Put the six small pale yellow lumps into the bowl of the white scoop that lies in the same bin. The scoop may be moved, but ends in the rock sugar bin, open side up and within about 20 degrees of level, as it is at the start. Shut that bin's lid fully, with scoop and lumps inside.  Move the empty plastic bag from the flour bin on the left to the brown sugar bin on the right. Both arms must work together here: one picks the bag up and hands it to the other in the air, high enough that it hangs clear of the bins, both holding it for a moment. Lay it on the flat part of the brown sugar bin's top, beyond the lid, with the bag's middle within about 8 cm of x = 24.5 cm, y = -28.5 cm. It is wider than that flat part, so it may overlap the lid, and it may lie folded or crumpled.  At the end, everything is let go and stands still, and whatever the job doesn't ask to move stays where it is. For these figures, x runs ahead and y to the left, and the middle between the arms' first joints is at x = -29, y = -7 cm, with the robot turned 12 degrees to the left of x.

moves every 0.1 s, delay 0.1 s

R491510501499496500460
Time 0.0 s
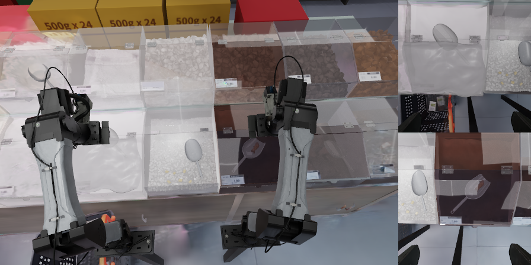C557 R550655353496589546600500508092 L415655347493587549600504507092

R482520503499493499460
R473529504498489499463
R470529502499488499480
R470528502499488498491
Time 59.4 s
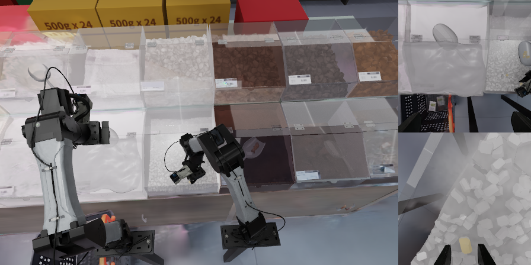C557 R486757345485595473442513580029 L415655347493587549600504507092

hold
hold
hold
R499502500500500500477
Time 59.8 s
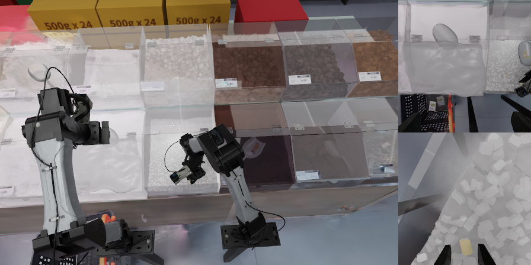C557 R485757345484595473442513580029 L415655347493587549600504507092

R499503501500500500477
R499503501500500500492
R499502501
R500502501
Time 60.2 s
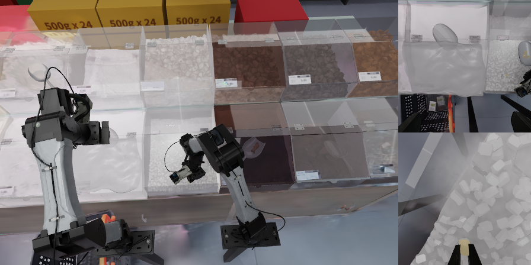C557 R485758345484595473442513580010 L415655347493587549600504507092

R500502501
R500502501
R500502501
R500502500
R500502500
R501502500
R501502500
R501502500
R501502500
hold
R501502500
R501502500
R501488500503501499500
R501473501505502498500
R502458508511504497500
R503444517516507498500
R506450529519509497500
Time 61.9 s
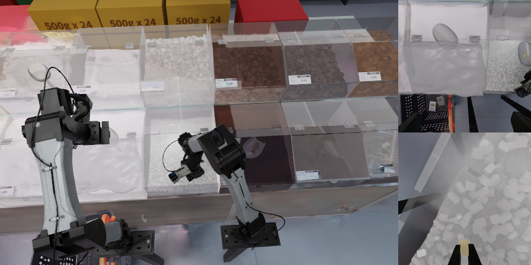C557 R484750348484597481444506582010 L415655347493587549600504507092

R510465536519510496500
R513481525513508495500
R513486532514508496500
R511485541517509497500
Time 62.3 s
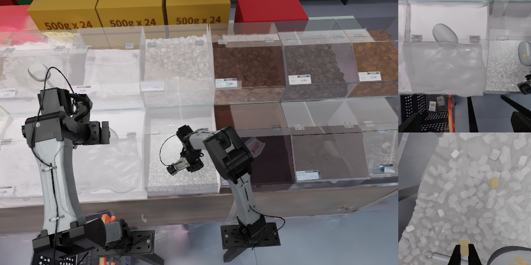C557 R484746355486599495448497586010 L415655347493587549600504507092

R511484538515509498500
R512484541515509497500
R512486542516509497500
R511487540515509497500
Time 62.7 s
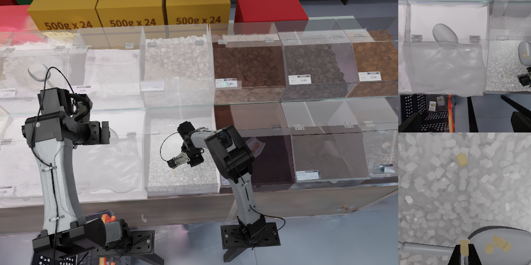C557 R485744369486598514454481587010 L415655347493587549600504507092

R513498529511508496500
R512506521507507497500
R512508516505506497500
R512506513504505498500
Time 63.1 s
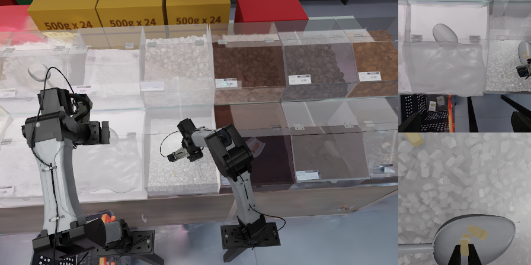C557 R486747376489597523458474587009 L415655347493587549600504507092

R510503512504504498500
R510499509503504498500
R510500506502503498500
R508501506502503499500
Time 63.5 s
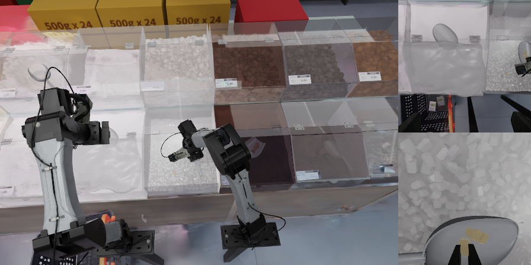C557 R486749378490596526459472587009 L415655347493587549600504507092

R508503504501503499500
R509503502501503499500
R509502502501503499500
R510500501500503499500
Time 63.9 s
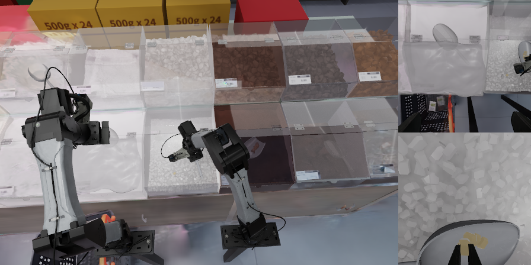C557 R485751379489595528459470586009 L415655347493587549600504507092

R511500499499503498500
R511499499500503499500
R510498500500503499500
R510498500500503499500
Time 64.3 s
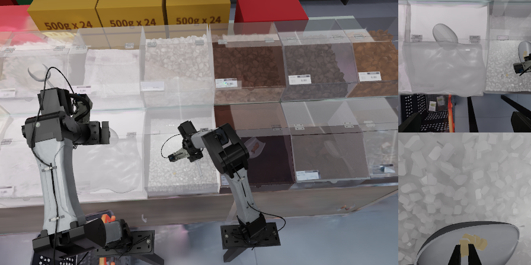C557 R485751379489595528459470586009 L415655347493587549600504507092

R511498499499503498500
R510498498499503498500
R507498498
R503497499
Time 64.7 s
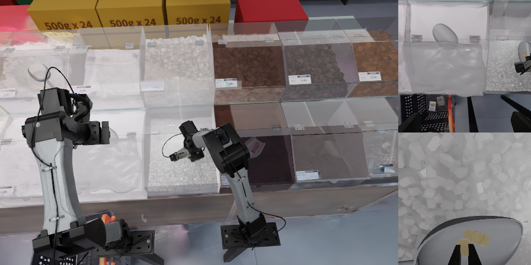C557 R488752379491596527461472588009 L415655347493587549600504507092

R501496500
R500495500
R499495501
R499495502
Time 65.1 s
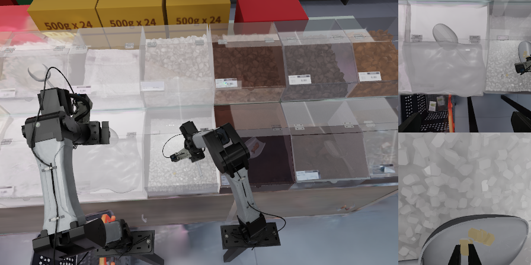C557 R488752378492596526461473588009 L415655347493587549600504507092

R498495502
R498495502
R499496502
R499497501
hold
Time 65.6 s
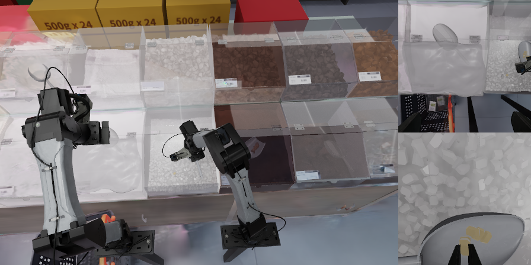C557 R488751379492596527461472588009 L415655347493587549600504507092

hold
hold
R499484499500499501520
R497469498500499501520
R485470491499498502512
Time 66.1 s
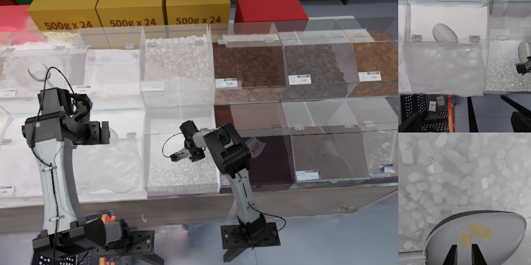C557 R489748377493597525461475588028 L415655347493587549600504507092

R472479485498497503500
R463491479496497503500
R456495475495496503500
R455494476495496505500
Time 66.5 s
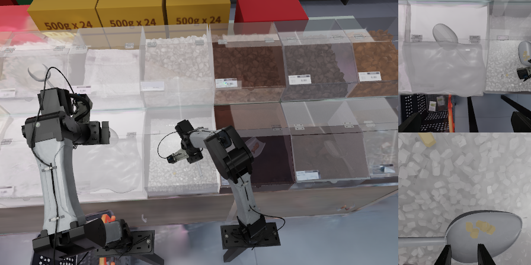C557 R483743369494598520458480588028 L415655347493587549600504507092

R455494476495497505500
R467496484496498505500
R467505485495498505500
R468513483494498504500
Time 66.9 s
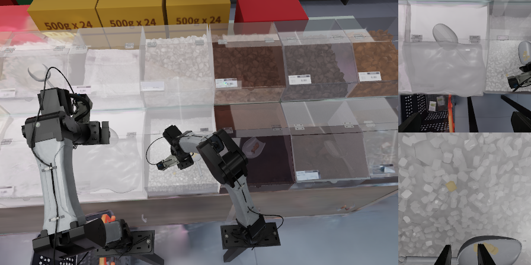C557 R475742362491598515456482588028 L415655347493587549600504507092

R468518481493497503500
R476528483493497502500
R485532489494498501500
R489531495495499502500
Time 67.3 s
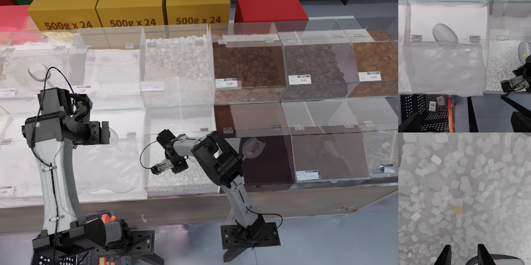C557 R469746358489599512455485588028 L415655347493587549600504507092

R490528495495499501500
R491526494495498501500
R490522495496498502500
R490519497498498502500
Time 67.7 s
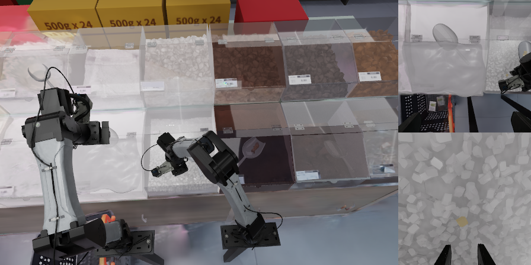C557 R468751357490599509455487588028 L415655347493587549600504507092

R491519497498498502500
R493521495497498501500
R495523493496498500500
R495522493496498500500
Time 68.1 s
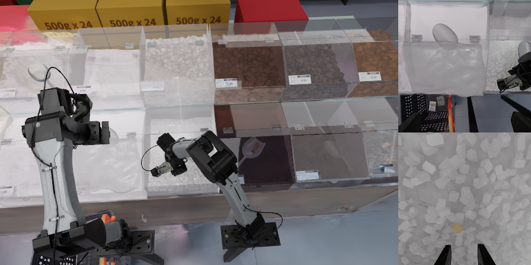C557 R467753358488599510455486588028 L415655347493587549600504507092

R495519494497498500500
R495516494497498500500
R495515494497498500500
R495515494497498500500
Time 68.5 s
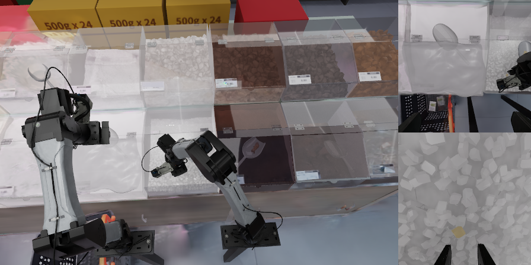C557 R467754358488599510455486588028 L415655347493587549600504507092

R495515494497498500500
R494511495497498500500
R493504498
R495500501
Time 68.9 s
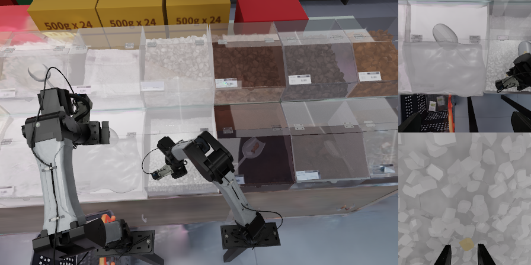C557 R467758356489599507454489588028 L415655347493587549600504507092

hold
hold
hold
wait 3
R501501500500500500477
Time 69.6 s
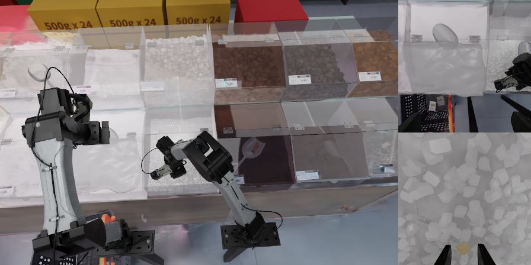C557 R466758356488599507454489588028 L415655347493587549600504507092

R500502500500500500477
R500502500500500500492
R500502500500500500494
R501501500500500500494
